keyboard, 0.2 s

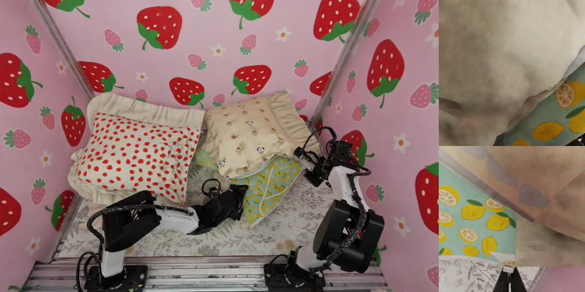R 356 739 469, -8 84 54, 71 -34 62, 4. L 94 789 384, 64 42 64, 12 -88 46, 86. Camera 876, 0 78 63, 100 0 0

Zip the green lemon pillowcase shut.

R> d9 f3 s14 k1 e1 j1 x4 L> d6 r5 s10 e1 j1 x11
